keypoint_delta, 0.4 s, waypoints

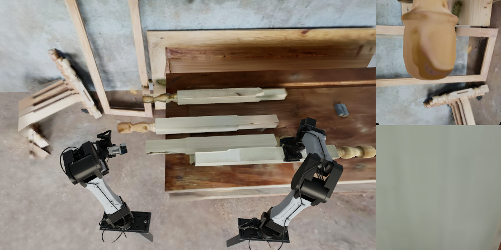R 489 899 448, -3 99 15, 5 16 -99, 66. L -387 938 546, 11 34 93, 3 94 -35, 94. Camera 999, 2 83 56, 100 -2 0

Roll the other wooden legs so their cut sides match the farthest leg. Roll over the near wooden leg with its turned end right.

R503507510505507459500494539 L498489495501506497505498502
